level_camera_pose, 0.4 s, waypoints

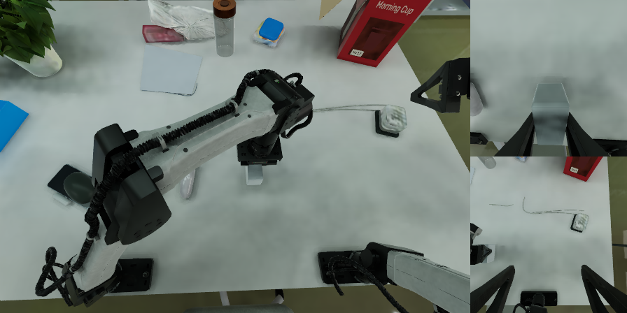R 354 242 222, -1 86 51, 100 -2 5, 94. L 58 482 198, -4 100 -3, 100 4 5, 40. Camera 559, 1 91 41, 100 -1 0
R588561305499586551600498505094 L514621299496600497600504505040

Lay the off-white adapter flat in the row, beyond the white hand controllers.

R588560305 L517627300499600497600501503024
